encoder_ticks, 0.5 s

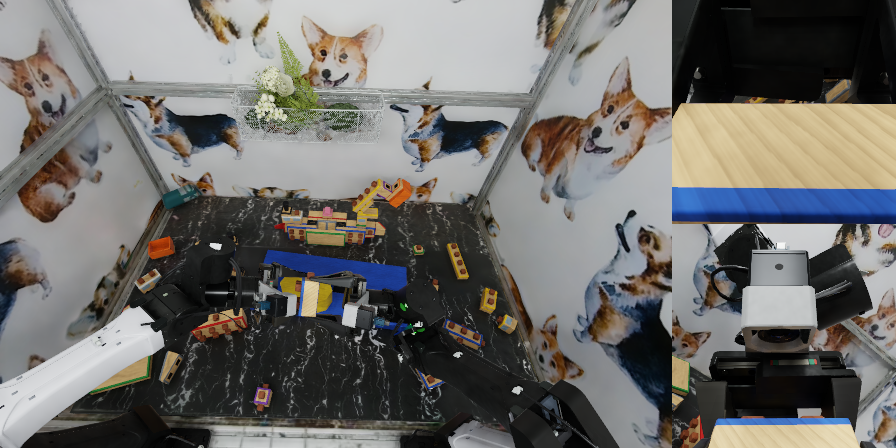R joints 30 74 32 60 -58 -24, 206 -14 301, -1 99 15, 77 -9 63, 64. L joints -35 70 53 -10 41 60, 236 7 265, 19 -92 -34, -78 7 -62, 64. Camera -49 -51 803, 65 0 -76, 2 -100 2
2384,2887,2408,2730,1387,1770,64,1655,2849,2655,1936,2512,2729,64

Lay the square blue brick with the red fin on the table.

2384,2887,2409,2730,1387,1769,78,1653,2849,2656,1934,2516,2732,23
